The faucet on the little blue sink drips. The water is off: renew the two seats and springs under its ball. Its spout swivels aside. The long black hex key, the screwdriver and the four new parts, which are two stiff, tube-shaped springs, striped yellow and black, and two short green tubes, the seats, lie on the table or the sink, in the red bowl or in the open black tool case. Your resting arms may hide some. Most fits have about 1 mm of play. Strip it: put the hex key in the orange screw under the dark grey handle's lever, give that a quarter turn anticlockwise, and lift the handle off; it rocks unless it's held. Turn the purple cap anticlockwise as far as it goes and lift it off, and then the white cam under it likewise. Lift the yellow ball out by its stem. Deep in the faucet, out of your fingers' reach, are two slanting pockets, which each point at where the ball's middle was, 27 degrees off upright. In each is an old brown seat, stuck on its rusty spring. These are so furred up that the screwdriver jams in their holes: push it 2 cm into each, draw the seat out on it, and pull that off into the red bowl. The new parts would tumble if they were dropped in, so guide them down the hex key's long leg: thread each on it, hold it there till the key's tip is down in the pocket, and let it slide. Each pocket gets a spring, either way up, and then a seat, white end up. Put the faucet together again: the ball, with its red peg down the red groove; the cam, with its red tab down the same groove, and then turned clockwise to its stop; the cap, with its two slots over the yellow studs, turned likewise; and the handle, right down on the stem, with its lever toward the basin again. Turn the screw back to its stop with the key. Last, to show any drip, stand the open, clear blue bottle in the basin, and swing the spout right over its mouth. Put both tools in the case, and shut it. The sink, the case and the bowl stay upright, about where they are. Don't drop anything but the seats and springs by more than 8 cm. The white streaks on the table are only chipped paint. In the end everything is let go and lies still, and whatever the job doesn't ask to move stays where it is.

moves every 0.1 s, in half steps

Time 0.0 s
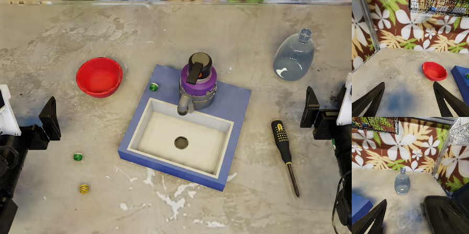C561 R582638342507517598599491494095 L429645339501516599600496499094

R485458490484498500500 L510456493486504502500
R470416481467494501500 L523412485470508504500
R460392474457492502500 L530384479460510507500
R457430466438494503500 L536420471439512511500
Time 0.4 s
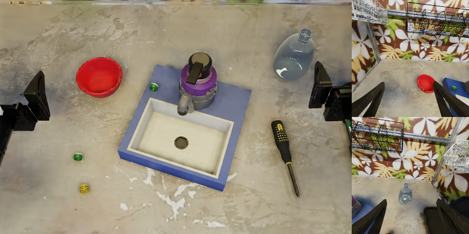C561 R577613341503514599600491498095 L432620339504509599600496496094

R461518457413496501500 L535502461411512514500
R463560450402496498500 L534536451399510518500
R467552443408496498500 L532524441405510518500
R469526440416498498500 L527508439417510517500
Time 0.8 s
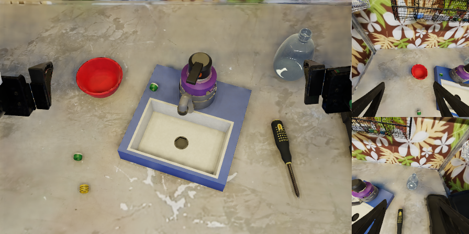C561 R570611338498549587599493507095 L439613337510544589599499489094

R468508438425498498500 L520510438421508516500
R466502437427498498500 L520506438423508515500
R467502434429496499500 L522492438427508514500
R469496432429496499500 L522482436431508513500
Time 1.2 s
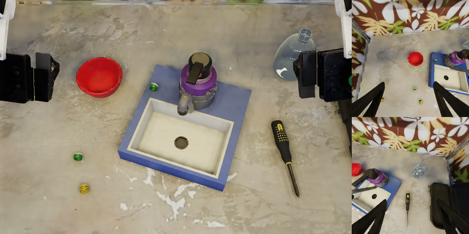C561 R563606333495573568599496512095 L444608333511570571599501484094

R468492430429496499500 L523480433433510512500
R465488427429494499500 L522478430433510512500
R477502434446496498500 L512494439447506511500
R492516442462500498500 L502510446462502506500
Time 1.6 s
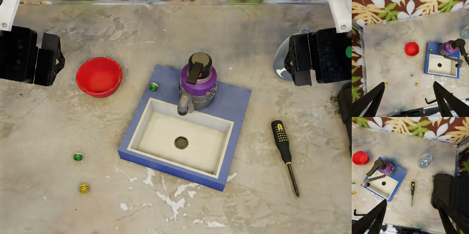C561 R558602329493588548599499516095 L448602329510585552598502479094

R503522449474502497500 L492520450474500505500
R501512466485500498500 L495512466484500502500
R499504480490500501500 L498504478490500501500
R498502486494500500500 L500500485
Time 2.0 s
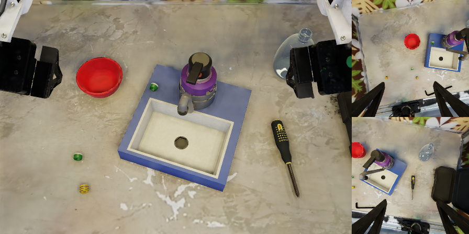C561 R558604325494591541599499515095 L447605325508589545598502479094

R497500490 L501498489
R496498495 L503496495
hold
hold
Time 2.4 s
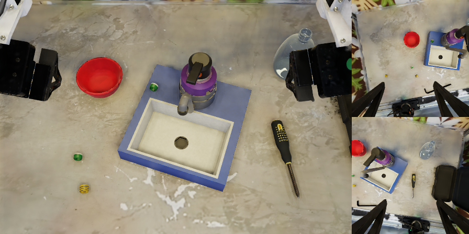C561 R558604323494592540599500515095 L447604324508590543598501479094

hold
hold
hold
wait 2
R472508504498502507460
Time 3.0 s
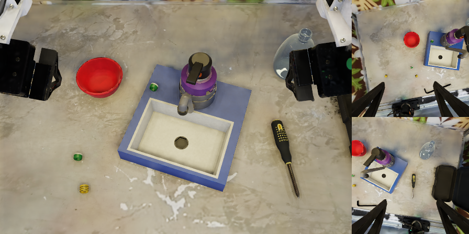C561 R557604324494592539599500515086 L447604324508590543598501479094

R443518505495504512460
R427524508494506514467
R422526509494510516488
R420526512494512516494
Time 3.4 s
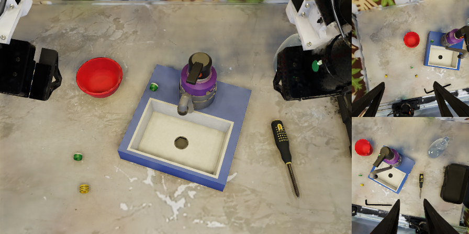C561 R546608324490593535599505515044 L447604324508590543598501479094

R424524511494512516500
R423526513492514517500
R421522514495514518500
R423518513495514520500
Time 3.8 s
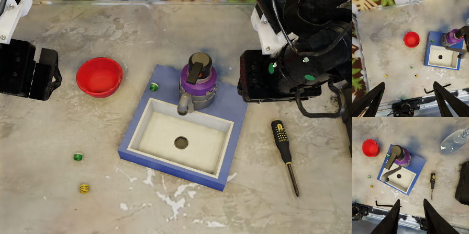C561 R533613324485594531599513511044 L447604324508590543598501479094

R420518512495514520500
R423516513495514520500
R425516513497512518500
R445510511497510513500
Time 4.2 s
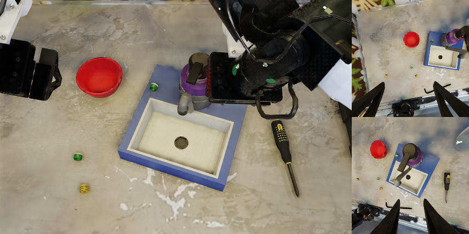C561 R522617325479594528598520506044 L447604324508590543598501479094

R458510512499508511500
R466510513499508511500
R468514513500506508500
R470514510500504508500
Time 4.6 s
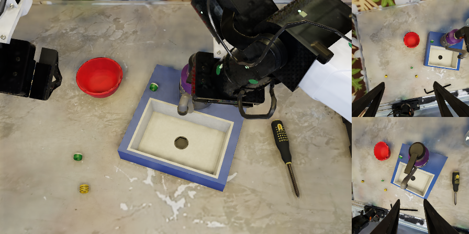C561 R516619326476593527597524503044 L447604324508590543598501479094

R474514509500502506500
R477514508
R481516507499502504500
R481516507
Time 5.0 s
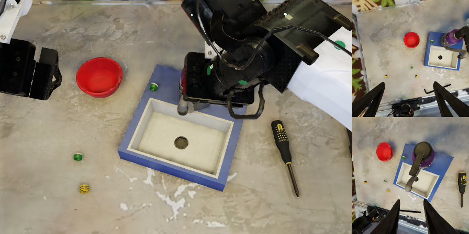C561 R513620327474593528596527502044 L447604324508590543598501479094

R483516507499502502500
R487516506
R493514504
R495508504
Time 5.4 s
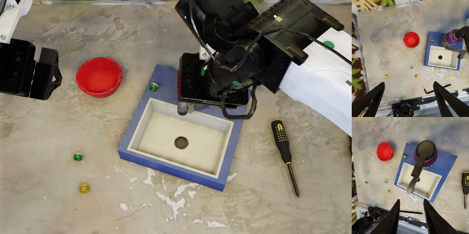C561 R511622327474593527596527501044 L447604324508590543598501479094

R497504503
R499504502
R499506502
R499506502
R500506500
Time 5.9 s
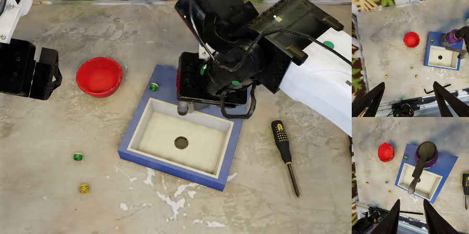C561 R511621327473592528596528501044 L447604324508590543598501479094

R500506500
R502506499
R501508498
R501506498
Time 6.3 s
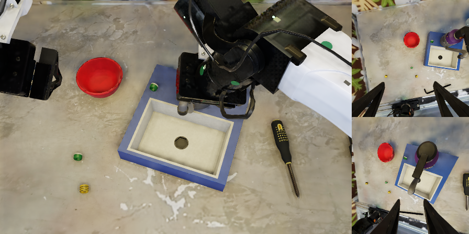C561 R511622327473592527596527501044 L447604324508590543598501479094

R501504498
hold
hold
R496522509
R491544521500502500500
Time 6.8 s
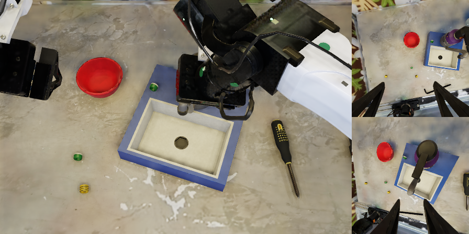C561 R511624328474593527596527501044 L447604324508590543598501479094

R496556524503494497500
R503554524507486494500
R519528517514472492500
R531504516520460488500
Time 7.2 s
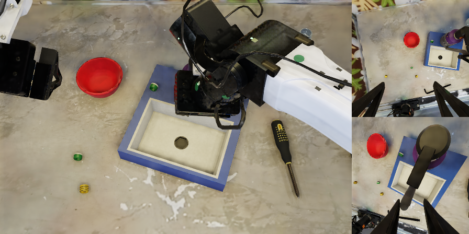C561 R511634328475594525597523508044 L447604324508590543598501479094

R543490513521454486500
R553480512524452481500
R557478511523450479500
R558480515525450478500
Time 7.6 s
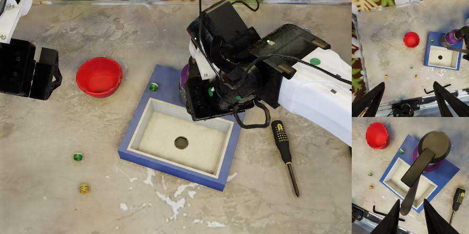C561 R516634329476594526594515532044 L447604324508590543598501479094

R557480519525450477500
R558482521525450477500
R554482524525450477500
R556482524524448475500
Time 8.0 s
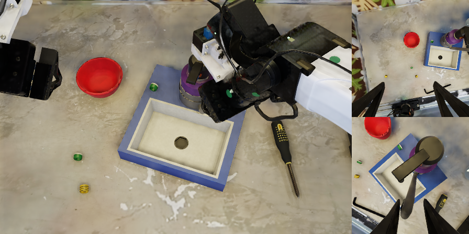C561 R523634331479594527584503554044 L447604324508590543598501479094

R553480527524448475500
R551480527524448475500
R550480530524448475500
R548480532524448475500
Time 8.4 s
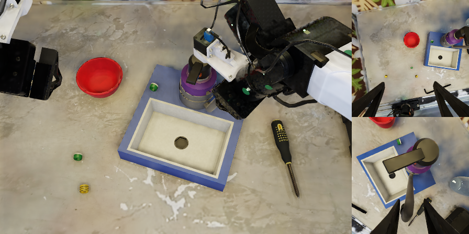C561 R529634334482594530568490573044 L447604324508590543598501479094

R545480535524448473500
R544480538524448473500
R540480541522448473500
R540480547519448472500
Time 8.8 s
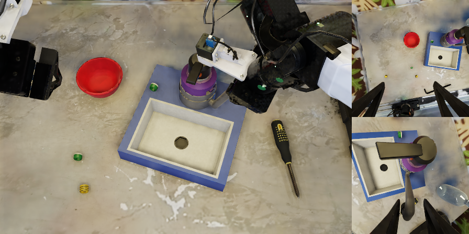C561 R534634338484593533547478585044 L447604324508590543598501479094

R535482552519448472500
R532482555519448472500
R528484555517446472500
R524482558517446472500
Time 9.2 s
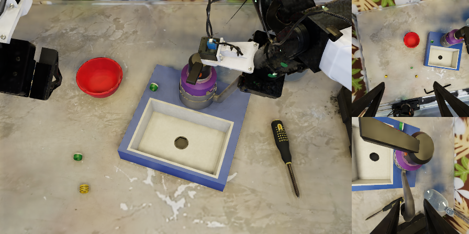C561 R537634345487593535521468592044 L447604324508590543598501479094

R521484561515446473500
R518484559515446473500
R514484558513446473500
R512484557513446473500
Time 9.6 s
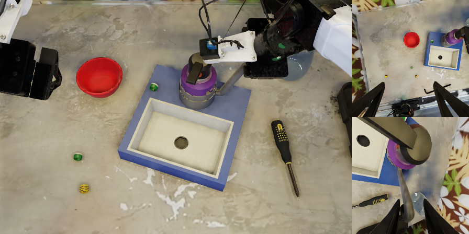C561 R538634354488592538494462592044 L447604324508590543598501479094

R506484559514446475500
R503486557512448476500
R497486551510450476500
R495486543509454479500
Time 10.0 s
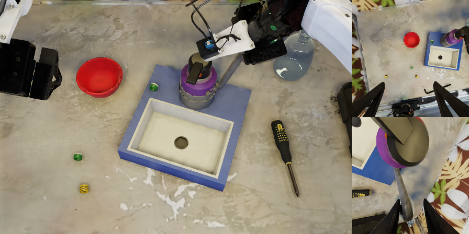C561 R537634363488591539468459585044 L447604324508590543598501479094

R496488532507460481500
R499488519506472486500
R500488516505476488500
R500486516506480490500
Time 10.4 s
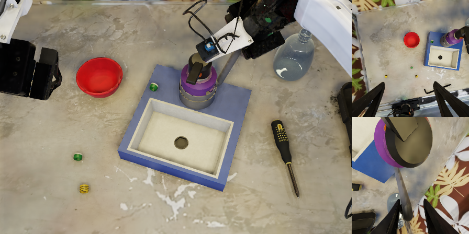C561 R535634366487591539454460579044 L447604324508590543598501479094

R501486520506480490500
R500486521507480490500
R500486523507480490500
R502486522508482492500
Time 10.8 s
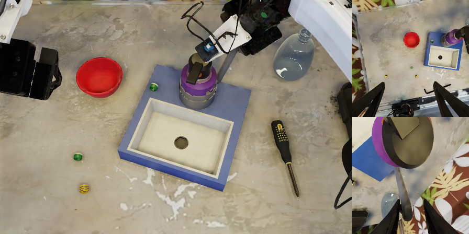C561 R533634368487591539445461574044 L447604324508590543598501479094

R505486517506488492500
R508486512505492495500
R507486509505496496500
R509486510505498496500
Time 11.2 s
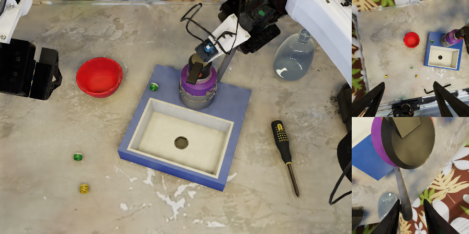C561 R533634368487591538442461572044 L447604324508590543598501479094

R509486510
R511486509
R508488508
R506492507
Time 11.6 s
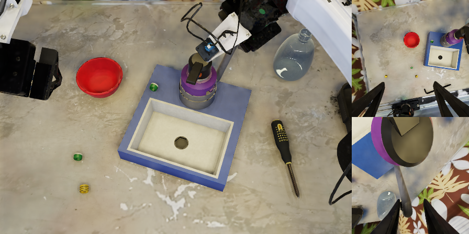C561 R533632369487591540441461570044 L447604324508590543598501479094

R505496505
R505498503
R502500501
hold
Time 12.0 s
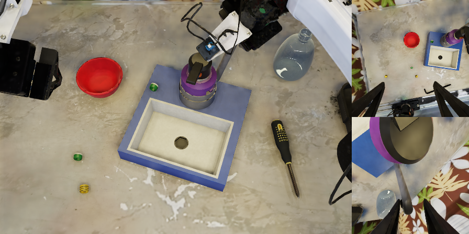C561 R533632369488591540440461570044 L447604324508590543598501479094

hold
R503466474497502503487
R508430446495504504487
R497438420489508505493
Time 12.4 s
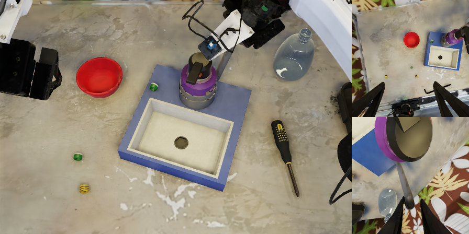C561 R534629368488591540441461571032 L447604324508590543598501479094

R486454398485510506500
R478480382479514508500
R476502399479510506500
R475514403476512504500
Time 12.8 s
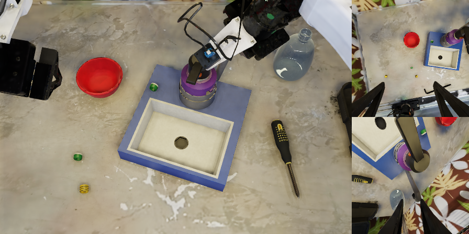C561 R532625356488593536445464575032 L447604324508590543598501479094

R478516404477516506500
R472516392477516506500
R475504409483514507500
R475502409483514507500
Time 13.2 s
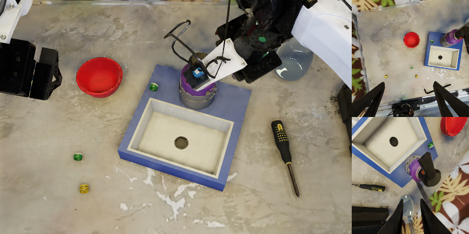C561 R529628344489595529450469581032 L447604324508590543598501479094

R476506407481516507500
R474516391477518506500
R477510409481514505500
R479512408481514505500
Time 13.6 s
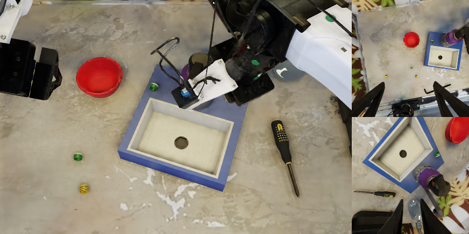C561 R525630334489596524456474586032 L447604324508590543598501479094

R478516406481516505500
R474524391478516504500
R475516409485514504500
R476518413487514504500
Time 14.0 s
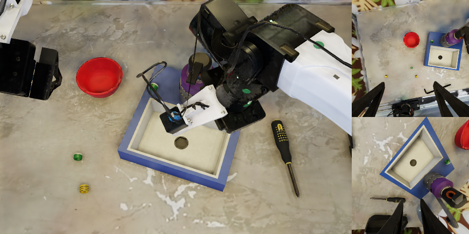C561 R522633322490598518460479589032 L447604324508590543598501479094

R476522413486516502500
R473530404485516500500
R480522420487514499500
R485524423489516499500
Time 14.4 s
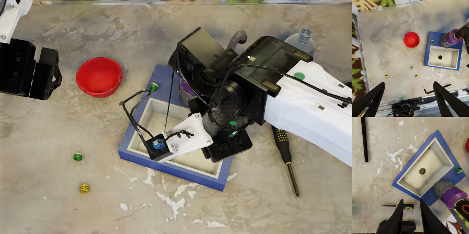C561 R517638311492599514464484592032 L447604324508590543598501479094

R484526421491518498500
R478532406491518496500
R483524424491516496500
R486524427491518496500
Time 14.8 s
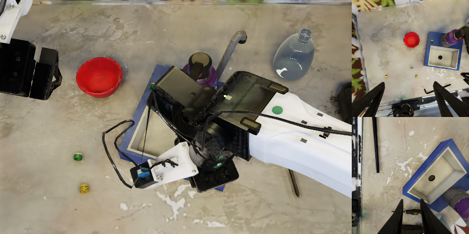C561 R513642300494599511468487594032 L447604324508590543598501479094

R487528425491518496500
R486538411488518493500
R489528422490514494500
R490526426490518494500
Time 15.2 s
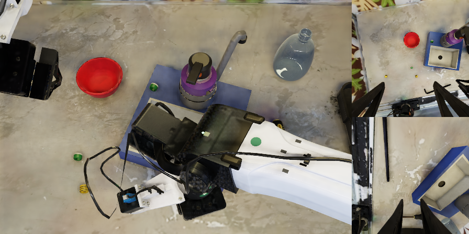C561 R509647291496600509473490596032 L447604324508590543598501479094

R489534424490518493500
R489540414487518491500
R493538423489514491500
R497542438489516491500
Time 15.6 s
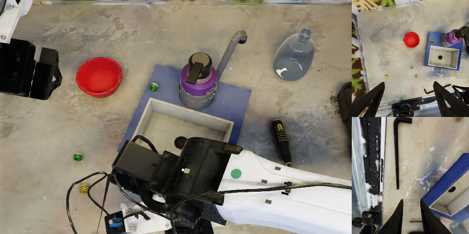C561 R505650281498600507478493597032 L447604324508590543598501479094

R503540449489514491500
R504540453490512493500
R506538455490508493500
R507532459490506493500
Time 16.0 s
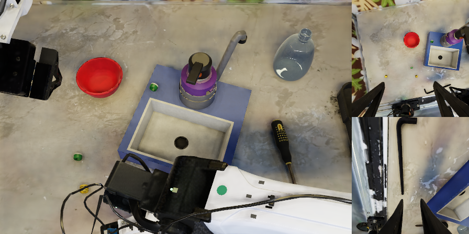C561 R503655277499600506482494598032 L447604324508590543598501479094

R506528461490506493500
R508528462490506493500
R510526462490504493500
R512526461490504493500
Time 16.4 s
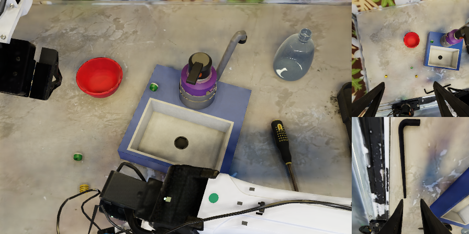C561 R502657275499600505484495599032 L447604324508590543598501479094

R513526463492504492500
R514522467492502492500
R515518471492502492500
R516514475492502492500
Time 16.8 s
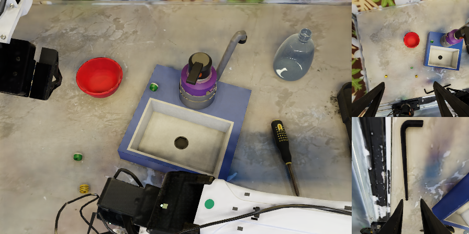C561 R501658274499600505485495599032 L447604324508590543598501479094

R518514474492500492500
R518514474492500492500
R518514474492500492500
R517512479492500492500
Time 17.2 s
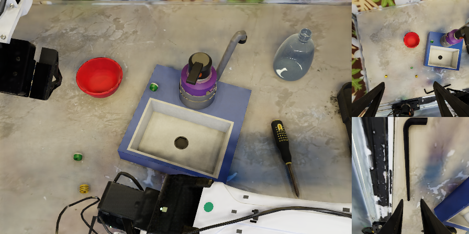C561 R502659272500600503485497599032 L447604324508590543598501479094

R515508486494500493500
R510504493
R509500495
R505500496
